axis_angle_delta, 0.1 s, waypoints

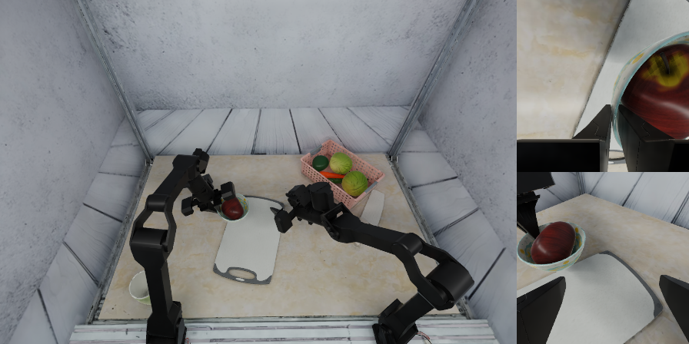R 367 -18 164, 60 67 -43, 72 -69 -5, 78. L 373 202 112, -2 -32 -95, 19 -93 31, 3. Camera -132 57 888, 66 0 -75, -1 -100 -1

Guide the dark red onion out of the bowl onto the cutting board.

right position: 0.0 4.0 -1.5; rotation: 0.21 -0.24 0.95 6.8; gripper: 7.8
left position: 2.0 -4.0 0.0; rotation: -0.62 0.12 0.78 1.6; gripper: 0.0
